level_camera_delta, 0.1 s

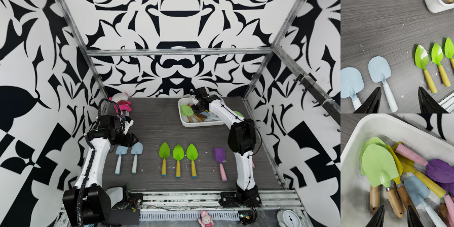R 184 768 645, -6 86 51, 89 -19 41, 34. L -206 718 385, 41 83 39, 90 -29 -32, 55. Camera 895, 0 78 62, 100 0 0

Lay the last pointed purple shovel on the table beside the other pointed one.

R510478507502544525500 L500500500500500500501
